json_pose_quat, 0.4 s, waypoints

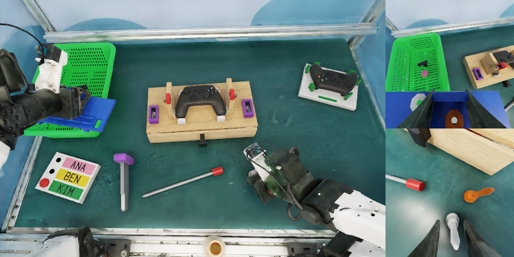R 207 -140 27, 46 34 -82, 59 -81 0, 40. L 343 317 246, 73 -14 -67, -19 -98 0, 52. Camera 2 6 708, 47 5 -88, 2 -100 -5
{"right": {"position": [0.207, -0.140, 0.027], "rotation": [0.094, -0.906, -0.297, -0.287], "gripper": 0.040}, "left": {"position": [0.343, 0.317, 0.246], "rotation": [0.039, 0.910, -0.085, 0.403], "gripper": 0.052}}

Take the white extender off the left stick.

{"right": {"position": [0.199, -0.145, 0.055], "rotation": [0.091, -0.908, -0.298, -0.280]}, "left": {"rotation": [0.040, 0.910, -0.085, 0.404], "gripper": 0.046}}
